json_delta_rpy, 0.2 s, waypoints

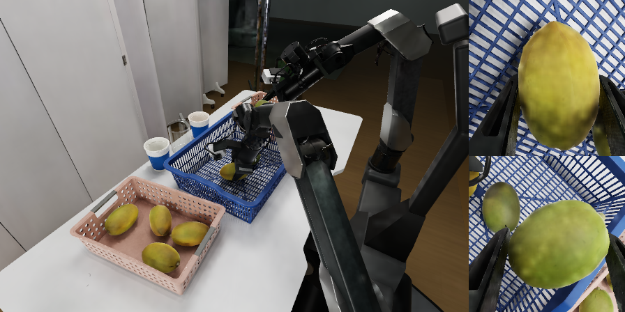R 394 -124 178, 65 30 -70, 59 -78 21, 68. L 415 36 34, 41 -1 -91, 56 -79 26, 58. Camera 117 553 561, 39 -68 -62, -87 -50 0

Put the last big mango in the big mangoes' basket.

{"right": {"position": {"x": -0.1, "y": 0.2, "z": 0.2}, "grip": 0.60}, "left": {"position": {"x": -1.7, "y": -0.1, "z": 16.7}, "rotation": {"roll": -0.4, "pitch": -0.3, "yaw": -0.7}, "grip": 0.54}}
